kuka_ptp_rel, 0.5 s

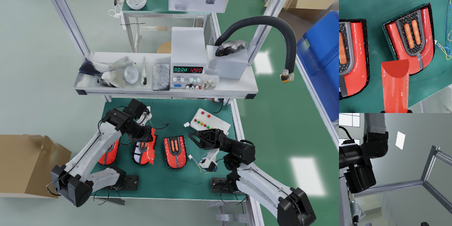R joints 33 45 13 72 -46 -68, 118 -59 359, 6 89 45, -18 -43 88, 44. L joints -29 66 64 -74 21 -21, 161 124 198, 3 -42 -91, -18 -90 40, 19. Camera -147 31 971, 50 1 -86, 2 -100 1

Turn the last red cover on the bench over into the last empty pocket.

R: PTP_REL {A1 -0.17, A2 0.13, A3 -0.19, A4 1.24, A5 -0.20, A6 0.51}
R: GRIP(44.7)
L: PTP_REL {A1 3.71, A2 2.70, A3 -4.02, A4 3.49, A5 -8.02, A6 4.62}
L: GRIP(13.3)
